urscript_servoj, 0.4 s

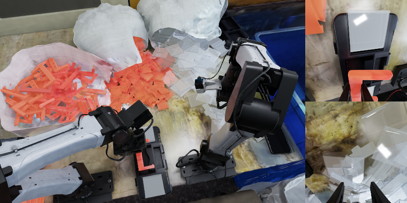R joints -28 89 61 -71 -1 -96, 196 -319 85, -14 9 -99, 91 -37 -16, 42. L joints -62 68 41 -52 8 -62, 78 20 70, -5 -22 -97, -2 -97 22, 18. Camera -121 1 739, 49 -9 -87, -19 -98 0
servoj([-0.4853, 1.5494, 1.0616, -1.2463, -0.0112, -1.6711]) # right
rq_move(140) # right
servoj([-1.0892, 1.1930, 0.7148, -0.9126, 0.1461, -1.0737]) # left
rq_move(208) # left

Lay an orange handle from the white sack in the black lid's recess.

servoj([-0.5055, 1.5640, 1.0391, -1.2281, -0.0381, -1.7016]) # right
rq_move(142) # right
rq_move(246) # left
